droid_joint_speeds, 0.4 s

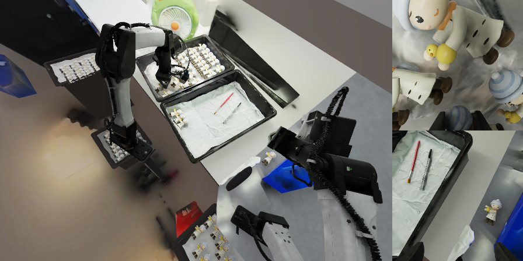R joints 19 57 62 -59 -7 20, 237 -207 226, 51 30 -81, 10 -95 -29, 70. L joints 7 114 85 -70 -1 75, 331 355 59, -15 1 -99, -92 -38 14, 28. Camera -84 -90 721, 38 24 -90, 54 -84 0

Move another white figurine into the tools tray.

[0.00, 0.00, 0.00, 0.00, 0.00, 0.00, 0.25, 0.00, 0.00, 0.00, 0.00, 0.00, 0.00, 0.84]
